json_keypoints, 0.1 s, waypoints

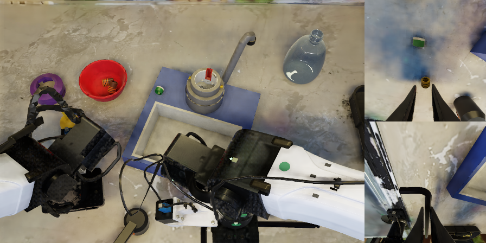R 138 -84 97, 0 -8 -100, 100 -1 0, 11. L 202 188 27, 16 4 -99, 15 -99 -1, 29. Camera 4 0 696, 48 0 -88, 0 -100 0
{"right": {"points": [138.0, -74.1, 216.5, 122.7, -83.8, 96.8, 153.9, -84.1, 97.0]}, "left": {"points": [183.2, 183.7, 145.6, 205.5, 164.0, 26.9, 198.4, 212.0, 27.5]}}

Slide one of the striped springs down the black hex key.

{"right": {"points": [137.2, -74.0, 216.6, 127.7, -84.5, 97.0, 147.7, -84.8, 97.1]}, "left": {"points": [188.9, 184.4, 134.7, 212.6, 162.5, 16.5, 205.1, 212.1, 16.4]}}
